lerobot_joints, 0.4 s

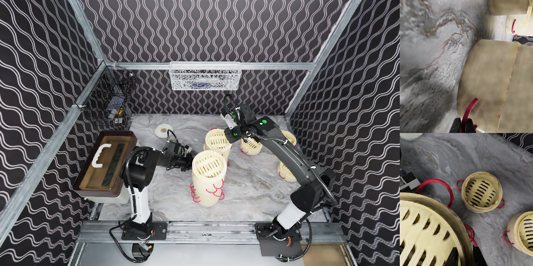R joints 32 97 102 -58 2 -1, 376 -81 261, 51 29 -81, 52 -85 2, 16. L joints -10 114 50 7 55 -40, 332 64 27, 8 -88 -48, 7 -47 88, 6. Camera -115 57 895, 62 0 -79, 0 -100 0
{"right_j1.pos": 32.0, "right_j2.pos": 97.3, "right_j3.pos": 101.9, "right_j4.pos": -58.2, "right_j5.pos": 1.6, "right_j6.pos": -0.9, "right_grip.pos": 16, "left_j1.pos": -10.0, "left_j2.pos": 113.7, "left_j3.pos": 50.4, "left_j4.pos": 7.5, "left_j5.pos": 55.5, "left_j6.pos": -39.8, "left_grip.pos": 7}

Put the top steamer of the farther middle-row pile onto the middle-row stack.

{"right_j1.pos": 32.3, "right_j2.pos": 97.2, "right_j3.pos": 101.8, "right_j4.pos": -57.6, "right_j5.pos": 1.4, "right_j6.pos": -0.4, "right_grip.pos": 0, "left_j1.pos": -10.0, "left_j2.pos": 113.7, "left_j3.pos": 50.4, "left_j4.pos": 7.5, "left_j5.pos": 55.5, "left_j6.pos": -39.8, "left_grip.pos": 5}
